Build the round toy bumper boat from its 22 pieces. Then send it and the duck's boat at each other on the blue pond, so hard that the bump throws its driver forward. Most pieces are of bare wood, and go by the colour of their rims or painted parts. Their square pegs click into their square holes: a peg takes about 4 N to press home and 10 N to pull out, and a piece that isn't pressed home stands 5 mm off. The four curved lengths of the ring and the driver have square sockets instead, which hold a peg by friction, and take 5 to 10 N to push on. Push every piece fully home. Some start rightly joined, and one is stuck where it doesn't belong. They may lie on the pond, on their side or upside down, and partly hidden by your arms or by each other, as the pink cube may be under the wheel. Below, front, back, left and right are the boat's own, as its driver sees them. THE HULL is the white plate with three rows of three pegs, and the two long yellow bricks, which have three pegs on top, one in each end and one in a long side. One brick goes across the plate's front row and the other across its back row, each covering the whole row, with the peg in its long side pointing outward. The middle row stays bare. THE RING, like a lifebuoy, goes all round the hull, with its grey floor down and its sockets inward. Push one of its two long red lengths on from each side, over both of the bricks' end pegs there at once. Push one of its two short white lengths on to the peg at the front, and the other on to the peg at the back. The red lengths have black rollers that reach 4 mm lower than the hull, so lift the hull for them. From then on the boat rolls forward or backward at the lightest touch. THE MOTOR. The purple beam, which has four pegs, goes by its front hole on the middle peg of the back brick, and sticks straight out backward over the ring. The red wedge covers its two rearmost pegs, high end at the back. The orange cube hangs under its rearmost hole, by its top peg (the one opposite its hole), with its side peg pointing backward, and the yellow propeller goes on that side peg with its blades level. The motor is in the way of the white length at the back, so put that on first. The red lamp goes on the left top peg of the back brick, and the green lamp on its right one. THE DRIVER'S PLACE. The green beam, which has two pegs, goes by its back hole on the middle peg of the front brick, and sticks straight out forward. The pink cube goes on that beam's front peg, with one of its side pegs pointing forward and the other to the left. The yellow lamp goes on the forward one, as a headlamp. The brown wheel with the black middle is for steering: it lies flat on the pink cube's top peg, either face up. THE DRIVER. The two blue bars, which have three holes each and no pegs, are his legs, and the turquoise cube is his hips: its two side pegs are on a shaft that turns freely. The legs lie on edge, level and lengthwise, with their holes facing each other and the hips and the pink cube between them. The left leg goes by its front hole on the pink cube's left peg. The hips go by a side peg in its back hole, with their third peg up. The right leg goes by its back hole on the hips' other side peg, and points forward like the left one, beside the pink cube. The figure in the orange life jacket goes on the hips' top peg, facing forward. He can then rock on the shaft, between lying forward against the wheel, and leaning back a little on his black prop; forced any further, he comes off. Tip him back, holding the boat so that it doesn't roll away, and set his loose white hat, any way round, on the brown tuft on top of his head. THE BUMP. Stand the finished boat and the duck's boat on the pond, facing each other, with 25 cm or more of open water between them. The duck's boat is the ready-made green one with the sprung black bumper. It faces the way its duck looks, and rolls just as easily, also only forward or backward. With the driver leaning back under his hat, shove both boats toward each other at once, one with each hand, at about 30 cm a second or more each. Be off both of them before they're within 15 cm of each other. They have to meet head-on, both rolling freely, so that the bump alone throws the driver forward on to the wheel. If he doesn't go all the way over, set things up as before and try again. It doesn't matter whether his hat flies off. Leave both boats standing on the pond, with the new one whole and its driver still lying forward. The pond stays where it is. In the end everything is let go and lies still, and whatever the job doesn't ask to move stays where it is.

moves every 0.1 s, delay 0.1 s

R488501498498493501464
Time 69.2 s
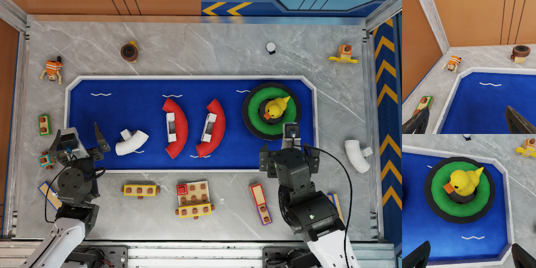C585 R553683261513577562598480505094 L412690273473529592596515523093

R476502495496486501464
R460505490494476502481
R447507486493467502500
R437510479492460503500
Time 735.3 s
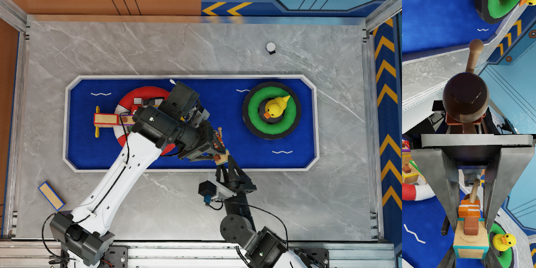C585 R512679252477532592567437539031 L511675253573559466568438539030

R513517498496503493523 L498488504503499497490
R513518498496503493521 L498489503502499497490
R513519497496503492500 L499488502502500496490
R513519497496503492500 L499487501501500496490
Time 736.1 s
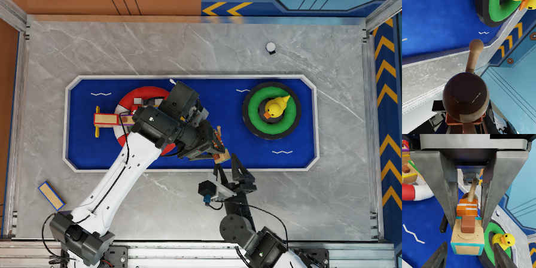C585 R512678251478532592567436539053 L511676254572561467569439538030

R523480494498510506500 L500486500500500495490
R523472508497511512521 L494482504500500495490
R519467516496510516521 L487478507499500495490
R519474524493508516511 L482475509499500495490
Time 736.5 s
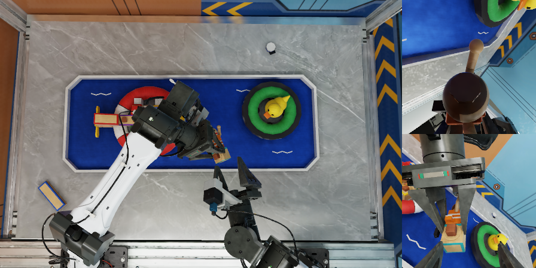C585 R514663252479525594579447532073 L510674255573561468568437537030

R515482528491505516500 L478478508497500496490
R512494534487501515500 L472486500498500500490
R508504539483497514500 L468491493499500503490
R505522545478490512500 L465496485509501510490
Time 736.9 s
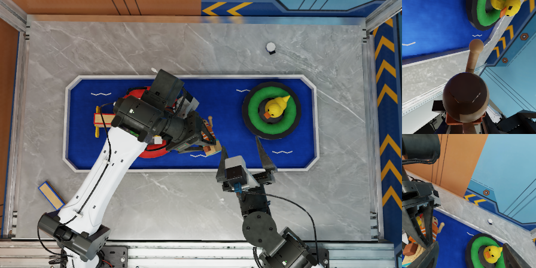C585 R518650263480522596589464527073 L503669259574561471568436536030

R502534548475484512500 L462494480520501516490
R500553547471477510500 L461490483532499522490
R497565542470471510500 L463490494542497526490
R492574531470464511500 L469495509547493527490
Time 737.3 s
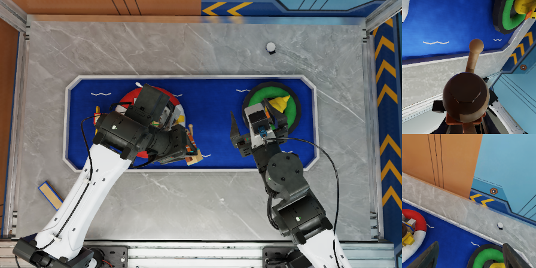C585 R523654286466536587590484542073 L490670251558580485581446524030

R490577520472459512500 L472500522550489527490
R481574506479452514500 L473499535552484524490
R475568496485448516500 L474492543555481520490
R458559479494445515500 L475484546557480516490
